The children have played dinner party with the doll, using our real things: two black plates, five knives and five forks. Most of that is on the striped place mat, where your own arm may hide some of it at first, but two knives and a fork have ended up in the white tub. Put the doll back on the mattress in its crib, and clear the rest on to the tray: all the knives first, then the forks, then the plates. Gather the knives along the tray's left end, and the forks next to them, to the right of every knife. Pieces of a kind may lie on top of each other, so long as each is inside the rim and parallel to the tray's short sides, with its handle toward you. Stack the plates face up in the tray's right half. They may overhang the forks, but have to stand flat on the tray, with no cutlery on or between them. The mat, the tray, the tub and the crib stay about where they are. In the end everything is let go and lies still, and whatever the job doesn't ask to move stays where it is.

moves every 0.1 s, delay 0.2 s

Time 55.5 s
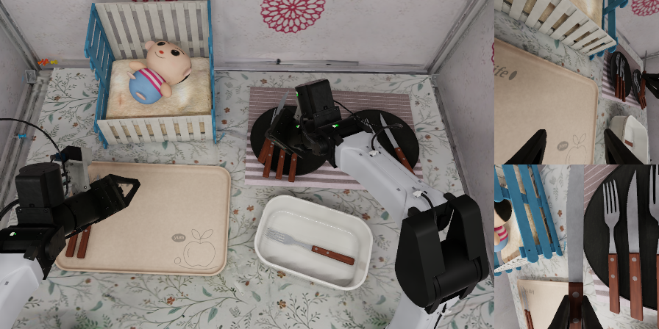C563 R518684365454576546576560476013 L444678329547562563575435508057

R467461485507494531490 L539468493504508471509
R468459482507493531490 L539468490503509472506
R470458476507490530490 L538468484502511473509
R472457472506489530490 L538467480501513473506
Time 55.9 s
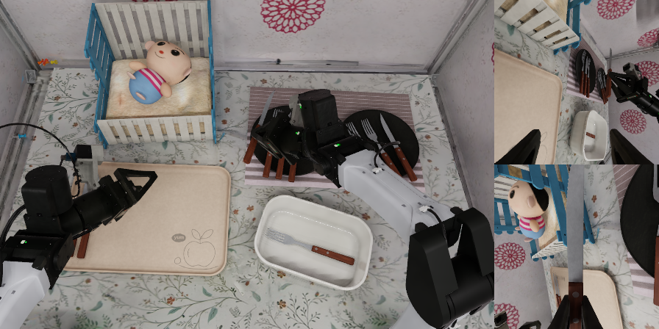C563 R508676360433557548556581482013 L456669328566542562552415502070

R476457467506487528490 L534468477500514475509
R479458464506486527490 L532469474499515476506
R484466472505488521490 L523476479500512482500
R487468469505487520490 L522478476499513484506
